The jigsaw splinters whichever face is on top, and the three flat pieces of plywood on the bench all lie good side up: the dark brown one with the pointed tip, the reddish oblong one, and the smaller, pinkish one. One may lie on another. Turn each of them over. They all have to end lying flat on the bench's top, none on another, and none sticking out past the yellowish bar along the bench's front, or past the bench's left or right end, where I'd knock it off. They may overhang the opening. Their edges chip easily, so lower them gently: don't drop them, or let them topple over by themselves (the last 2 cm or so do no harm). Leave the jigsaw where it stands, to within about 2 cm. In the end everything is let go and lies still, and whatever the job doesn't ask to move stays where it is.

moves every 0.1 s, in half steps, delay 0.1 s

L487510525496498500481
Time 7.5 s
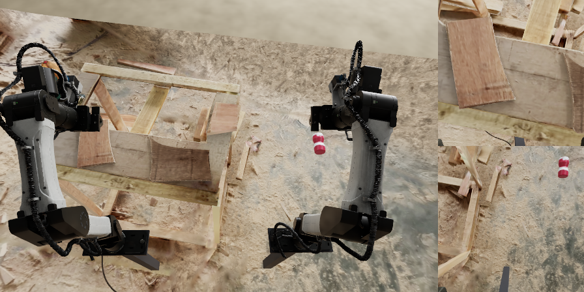C560 R583664367501587549600499500094 L405665365498588547600499505094

L475522550491496501481
L465528570487494500490
L461528577489494500500
L455522575495494502500
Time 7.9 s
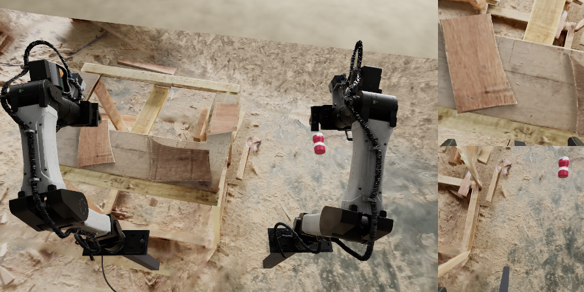C560 R583664367501587549600499500094 L403671372500592539600498506076

L454520572497492503500
L453526570496492505500
L453534570494492504500
L453538568492494504500
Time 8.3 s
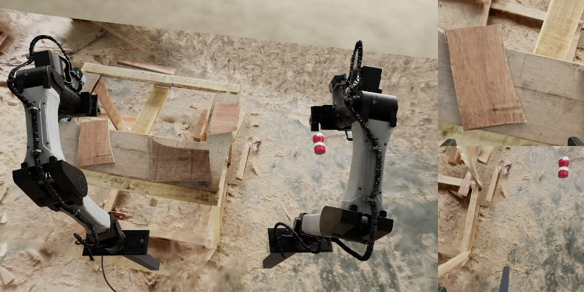C560 R583664367501587549600499500094 L397677383499594533600498509076

L452542565493494502500
L454546562493494502500
L454548555493492502500
L455552554492494504500
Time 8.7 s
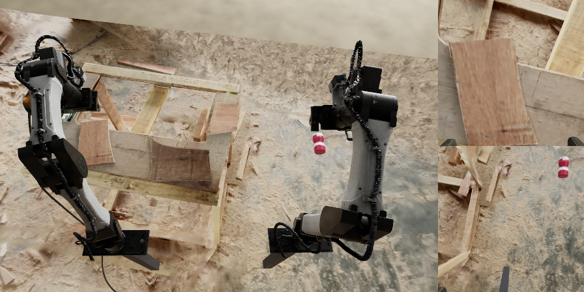C560 R583664367501587549600499500094 L391687392499596527599498512076

L455556552492494504500
L457556546492494504500
L466538534497494503500
L471532527497496503500
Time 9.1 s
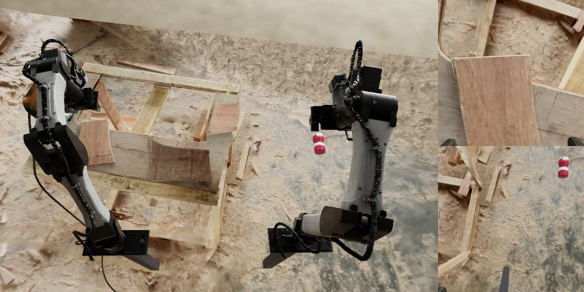C560 R583664367501587549600499500094 L385697400498598521599499514076

L472524524
L474526524499496502500
L475528521
L477526517497496501500
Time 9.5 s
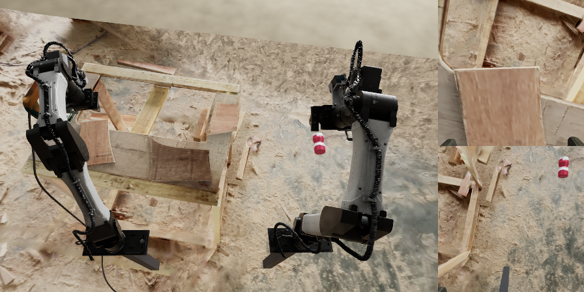C560 R583664367501587549600499500094 L383701403497598519599500515076

L479520516
L481516516499498504500
L482514515497498503500
L482516515
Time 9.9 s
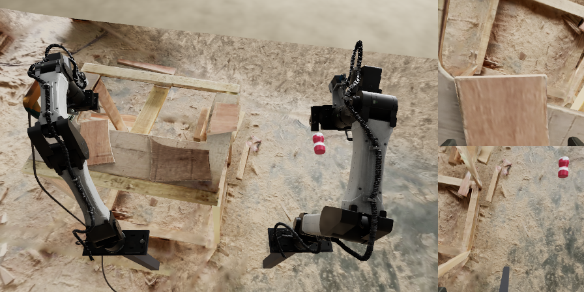C560 R583664367501587549600499500094 L381705404497598518599500515076

L484518509
L487514501
L489510502
L489508502
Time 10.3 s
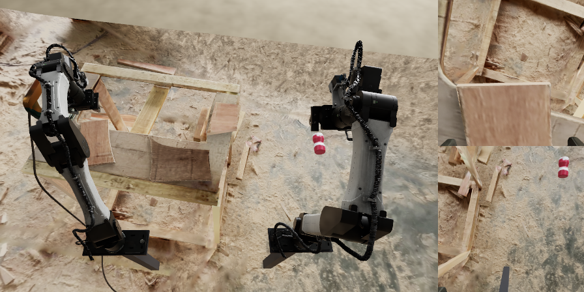C560 R583664367501587549600499500094 L380706406497598518599500516076

L489508502
L489506502
L489506502
L492506499
L497504497
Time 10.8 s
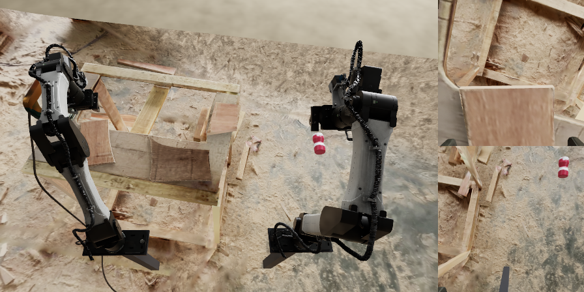C560 R583664367501587549600499500094 L379707406496598518599501516076

hold
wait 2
L508524479496498499500
L513546460494498498500
L513544458
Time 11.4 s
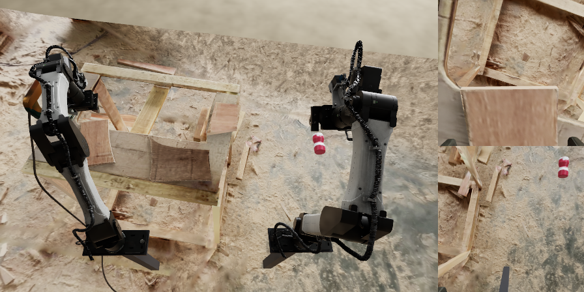C560 R583664367501587549600499500094 L379711405497599514599501517076

L509518465504498501500
L502490484515498506500
L503486480517496506500
L502488484515496506500
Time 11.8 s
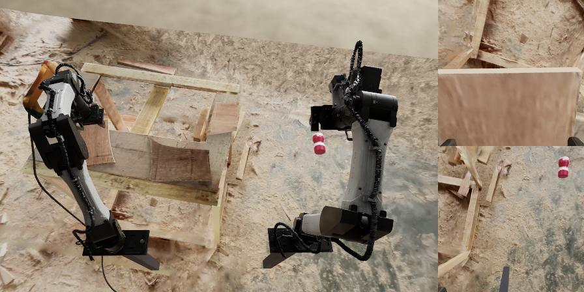C560 R583664367501587549600499500094 L382721397499600507599499517076

L501494492513498505500
L497496501513498505500
L497492503511498504500
L497492501511498504500
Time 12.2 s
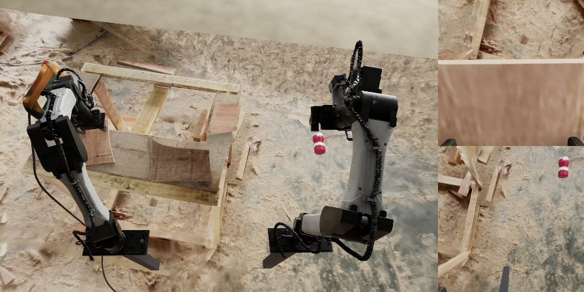C560 R583664367501587549600499500094 L382724395499600508599500517076

L497496501509498503500
L497502501509498503500
L497508501507498503500
L497510501507498503500
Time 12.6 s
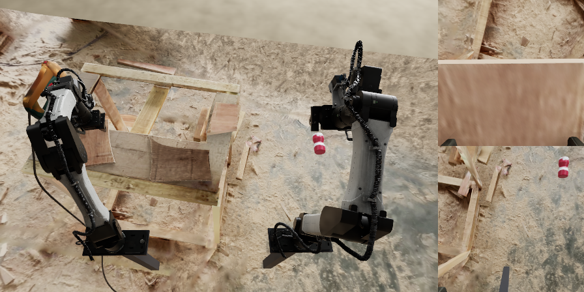C560 R583664367501587549600499500094 L382724395498599510599500517076

L497510501506498502500
L497510501506498502500
L497510501
L497510501
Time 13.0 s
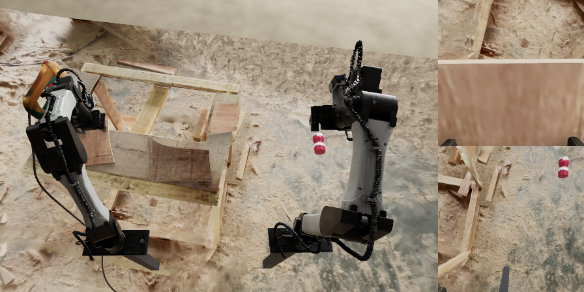C560 R583664367501587549600499500094 L382724395498599511599500517076

L497510501
L497510501
L497510501
L497510501
L497510501
L497510501
L497510501
L497510501
L497510501
L500496500502498501500
L501484498498500499500
L495484519
L489486541502498501500
L490498545
L494508540
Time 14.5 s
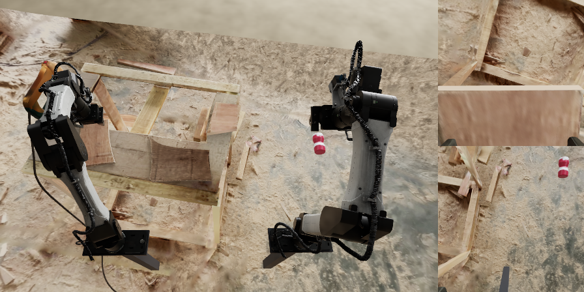C560 R583664367501587549600499500094 L380721402496599515599501517076

L497506542494498498500
L497502542494498498500
L498500540494498498500
L498502540493496497500
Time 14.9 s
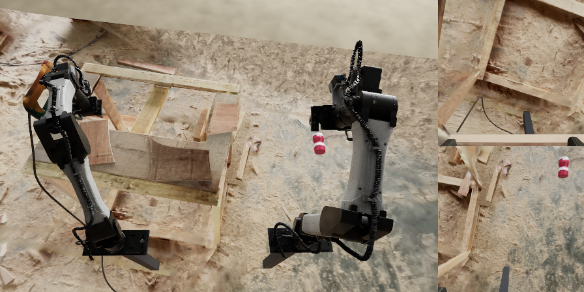C560 R583664367501587549600499500094 L376722412495598517598502517076

L506508519491496497500
L516516497489498494500
L524520477488498493500
L522520480491498495500
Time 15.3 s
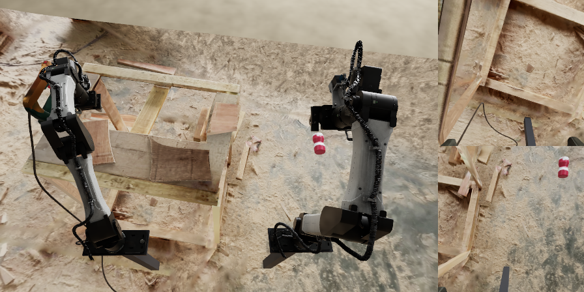C560 R583664367501587549600499500094 L373722418495598517598502518076

L521522478491498495500
L520512482
L516496485
L516484485506498500500
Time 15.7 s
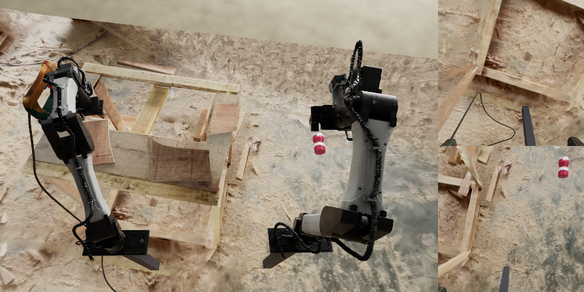C560 R583664367501587549600499500094 L375729413498600509598501518076

L514468486510498502500
L512464479510498502500
L511466476508496501500
L512470473506496500500
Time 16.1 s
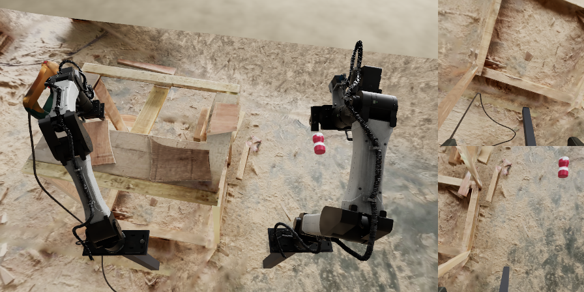C560 R583664367501587549600499500094 L376730412497599511598501518076

L514472469
L513474464
L512476457501496498500
L510478450501494498500
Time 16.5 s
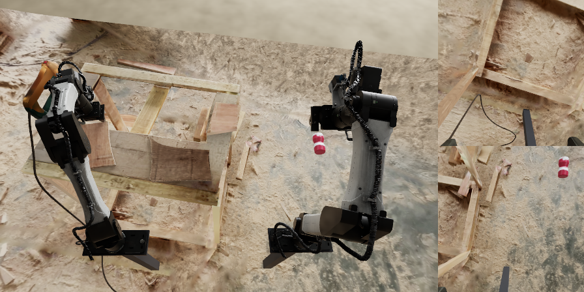C560 R583664367501587549600499500094 L377729409496599513598502518076

L510480438499494497500
L511482423495492496500
L511484408491490495500
L508492398487488495500
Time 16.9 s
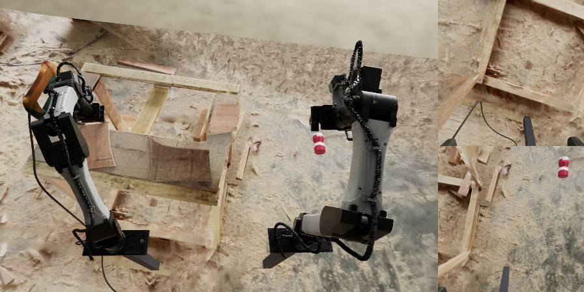C560 R583664367501587549600499500094 L377726407494598520598502518076

L507498413485490494500
L511500430487492495500
L514502435489492496500
L515502426489492496500
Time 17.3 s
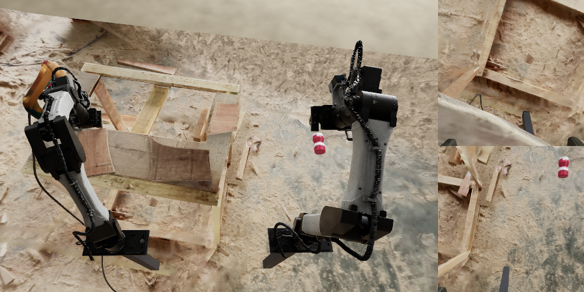C560 R583664367501587549600499500094 L377725400494598519598502520076

L513504430487492495500
L514504435485492494500
L514506439487494495500
L514504435485494494500
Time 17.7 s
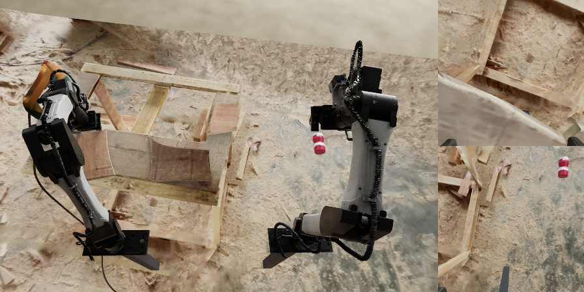C560 R583664367501587549600499500094 L377725397493598520598502521076

L515504431485494494500
L515506431485494494500
L516506433485494494500
L516506440486494493500
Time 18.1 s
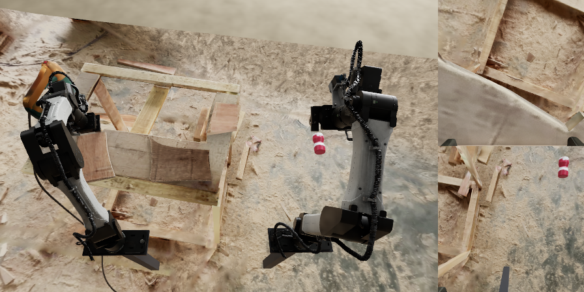C560 R583664367501587549600499500094 L377724394493598520597502522076

L516508446486494493500
L516508446485496494500
L515508448485496494500
L515508448485496494500
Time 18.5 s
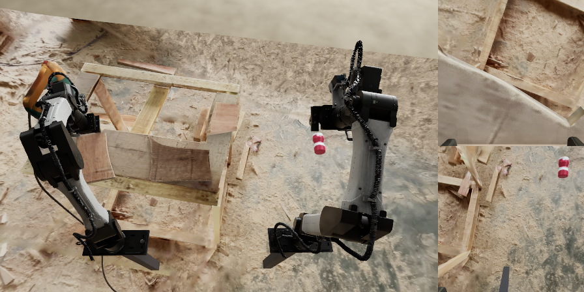C560 R583664367501587549600499500094 L377724393493598520597502523076

L514508452485496494500
L514510463485498494500
L513510471487498495500
L512512474487500495500
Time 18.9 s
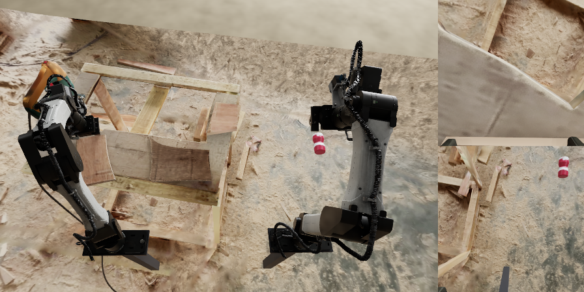C560 R583664367501587549600499500094 L378724390493598518597502525076

L510510480489502496500
L509510482491504497500
L508510484493504497500
L509510488493504497500
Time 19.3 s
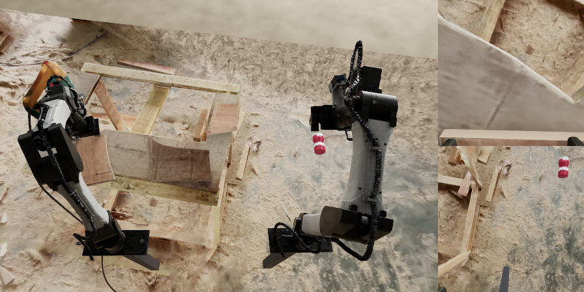C560 R583664367501587549600499500094 L378724389494598517596502526076

L509510488493504497500
L506510489494504498500
L506510489494504498500
L508510490494504498500
L508510490494504498500
L506510489494504498500
L506510489494504498500
L506510489494504498500
L506510489494504498500
L508510490494504498500
L504502500494504498500
L504494508494504498500
L502470511494504498500
L495446530
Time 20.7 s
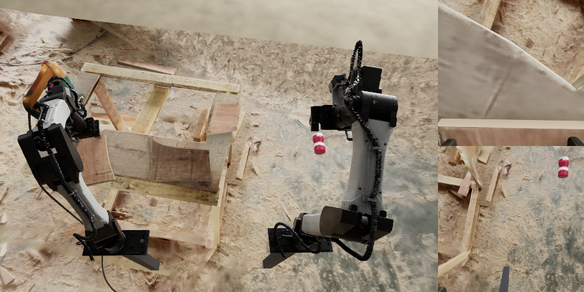C560 R583664367501587549600499500094 L379724385496599511597501526076

L490424528516516508480
L486410520529530513480
L489408502536542518490
L488398493543548522500
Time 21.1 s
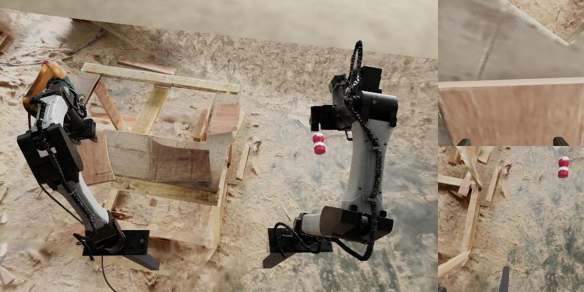C560 R583664367501587549600499500094 L381719379499600502598500518056

L489400496546552526500
L491408501545554527500
L492420504545556529500
L492426505545556529500
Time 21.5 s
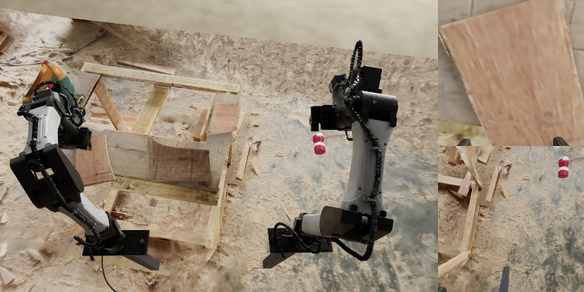C560 R583664367501587549600499500094 L383709367496599509600505496056

L491430507546556532500
L490430511550556533500
L493436514549556535500
L493438519551556536500
